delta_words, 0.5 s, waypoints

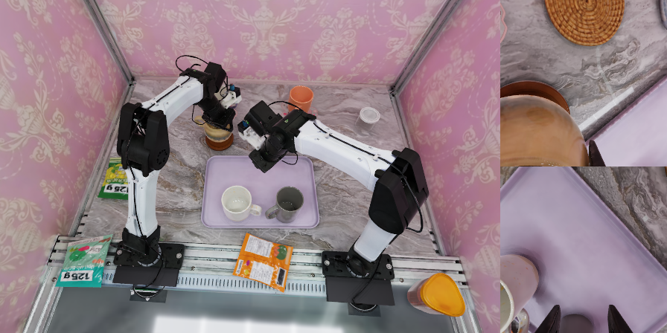R 35 689 409, -21 95 23, 71 -1 70, 38. L -75 741 575, 36 93 5, 79 -28 -55, 9. Camera 841, 0 87 49, 100 0 0

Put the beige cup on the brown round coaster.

R left 20 down 6 near 48 tipnear 2 ccw 7 tipright 2 open 1 L left 5 down 15 away 2 tipnear 1 tipleft 1 close 9
